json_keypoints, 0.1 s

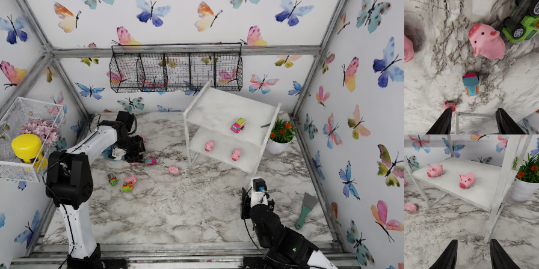R 208 -228 184, 94 9 -34, 10 -100 0, 37. L 429 196 80, 16 -28 -95, 98 12 13, 51. Camera -122 -61 893, 63 -1 -77, -1 -100 0
{"right": {"points": [95.6, -238.9, 225.2, 205.1, -199.1, 184.3, 210.7, -256.3, 184.2]}, "left": {"points": [409.6, 230.1, 194.0, 463.8, 200.5, 85.1, 394.3, 192.0, 75.8]}}

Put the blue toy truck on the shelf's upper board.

{"right": {"points": [95.7, -238.9, 225.2, 205.1, -199.1, 184.3, 210.7, -256.3, 184.1]}, "left": {"points": [413.4, 238.6, 195.3, 459.7, 208.4, 83.1, 390.3, 195.4, 80.2]}}
